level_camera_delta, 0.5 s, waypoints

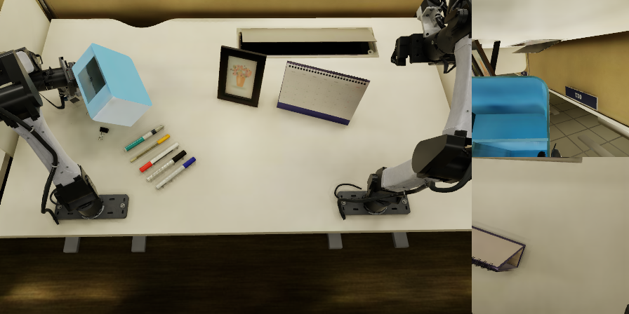R 445 674 588, 0 89 46, 100 -2 4, 92. L -414 865 688, 86 27 44, -44 -4 89, 2. Camera 972, 1 91 42, 100 -1 0

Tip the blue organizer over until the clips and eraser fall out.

R500500500500500500500 L502471503501499489498
